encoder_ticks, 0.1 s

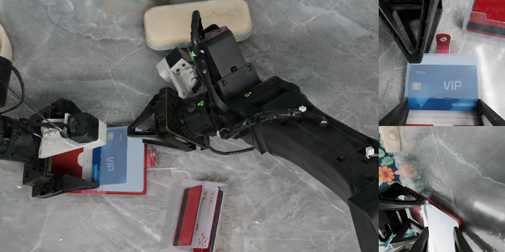R joints 29 134 94 -15 -45 46, 414 56 30, 0 81 -59, -6 -59 -81, 33. L joints -7 123 80 -41 48 83, 382 135 30, -3 -74 -67, -100 4 0, 85. Camera 156 1 752, 34 -2 -94, -6 -100 0
2381,3573,3119,1873,1539,2576,33,1971,3445,2954,1580,2590,2987,85

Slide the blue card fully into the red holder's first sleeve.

2370,3541,3142,1839,1531,2568,32,1992,3464,2945,1597,2641,3013,80
